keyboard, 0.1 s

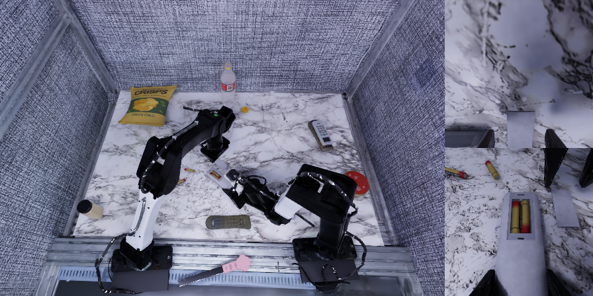R 6 867 344, -66 50 56, 64 0 76, 44. L -46 849 464, 0 100 0, 66 0 75, 41. Camera 882, -2 86 51, 100 3 0

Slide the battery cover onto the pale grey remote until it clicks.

R> x24 L> f2
